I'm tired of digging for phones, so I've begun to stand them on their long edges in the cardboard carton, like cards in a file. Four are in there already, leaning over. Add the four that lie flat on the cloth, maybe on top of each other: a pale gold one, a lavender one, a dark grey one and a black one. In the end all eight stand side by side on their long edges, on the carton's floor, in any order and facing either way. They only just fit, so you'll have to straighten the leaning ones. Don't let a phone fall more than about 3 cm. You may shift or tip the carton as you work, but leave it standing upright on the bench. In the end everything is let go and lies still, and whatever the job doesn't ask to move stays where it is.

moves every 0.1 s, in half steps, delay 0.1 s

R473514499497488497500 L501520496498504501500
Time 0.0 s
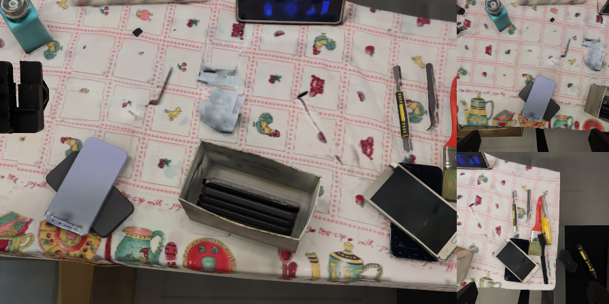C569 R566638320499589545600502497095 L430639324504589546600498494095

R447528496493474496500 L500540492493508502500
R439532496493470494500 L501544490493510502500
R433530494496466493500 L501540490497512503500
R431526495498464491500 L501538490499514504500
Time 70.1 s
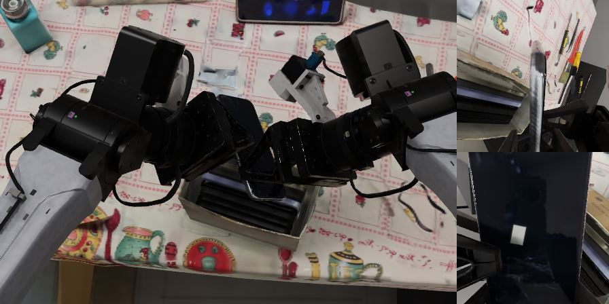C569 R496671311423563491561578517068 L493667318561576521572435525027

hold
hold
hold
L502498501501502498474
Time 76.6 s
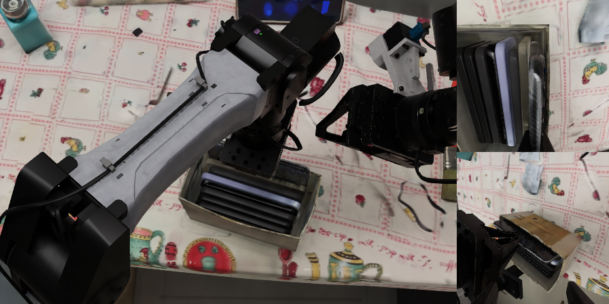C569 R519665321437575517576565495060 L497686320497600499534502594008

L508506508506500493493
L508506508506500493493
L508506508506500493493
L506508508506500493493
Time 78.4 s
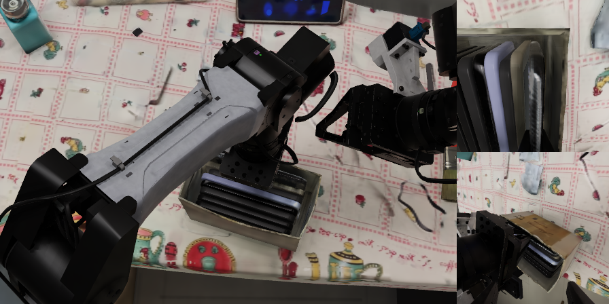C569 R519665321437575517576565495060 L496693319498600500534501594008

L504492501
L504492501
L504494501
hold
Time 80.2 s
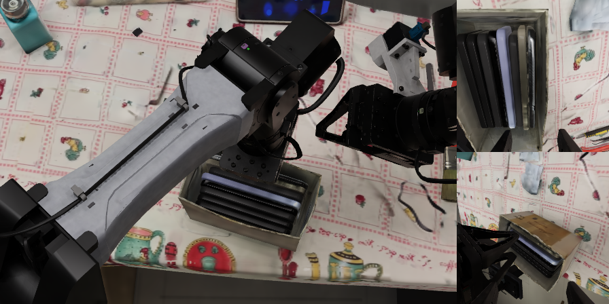C569 R519665321437575517576565495060 L499677317506599509534489593050

L480484468509496505500
L485514500499494510500
L486528506494494513500
L488526505495496511500
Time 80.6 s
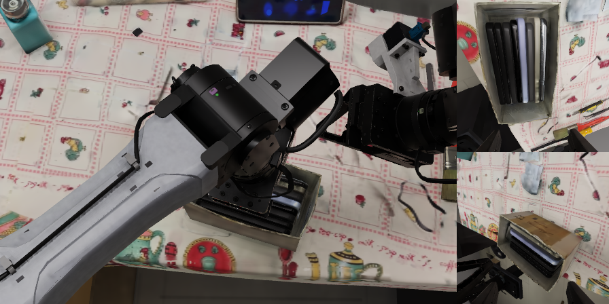C569 R519665321437575517576565495060 L498669311510598518534480592060

L489522501495496509500
L492512500498498506500
L496502499
L498500499
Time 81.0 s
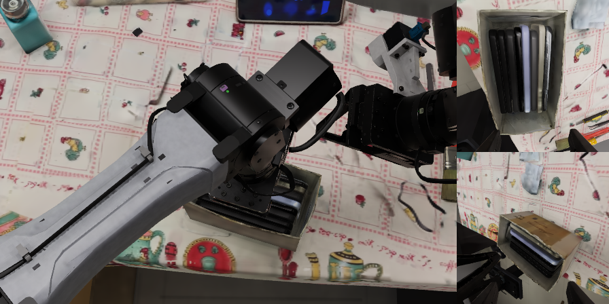C569 R519665321437575517576565495060 L496673311506598516533483593060

hold
hold
hold
hold
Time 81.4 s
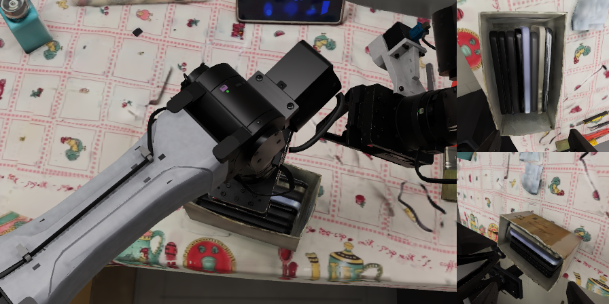C569 R519665321437575517576565495060 L496673311505598516533483593060

hold
hold
hold
hold
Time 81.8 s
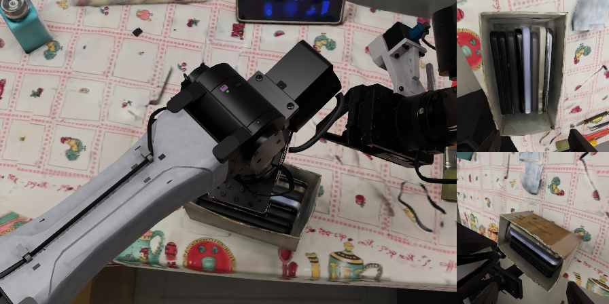C569 R519665321437575517576565495060 L496673311505599516533483593060

hold
hold
hold
hold
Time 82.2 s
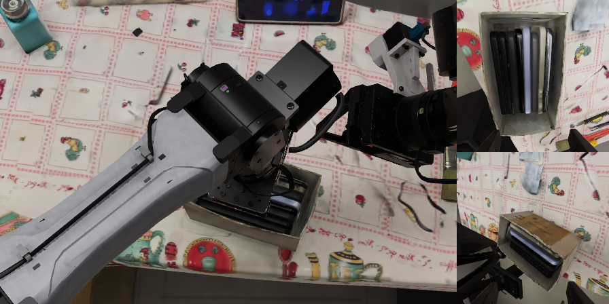C569 R519665321437575517576565495060 L496673311505599516533483593060

done
